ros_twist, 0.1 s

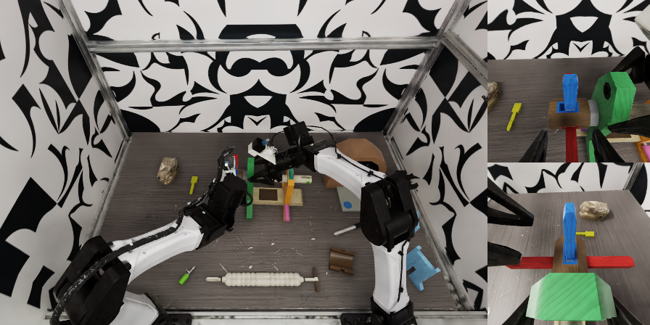R 417 32 172, 4 86 -50, 100 -5 0, 64. L 363 99 198, 91 -7 -41, -7 -100 1, 43. Camera -126 59 882, 63 0 -78, 0 -100 0

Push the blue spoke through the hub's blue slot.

right_twist: {linear: {x: 0.000, y: 0.000, z: 0.000}, angular: {x: 0.00, y: 0.00, z: 0.00}}
right_gripper: {position: 0.050}
left_twist: {linear: {x: -0.087, y: 0.102, z: -0.028}, angular: {x: 0.00, y: 0.14, z: 0.04}}
left_gripper: {position: 0.044}
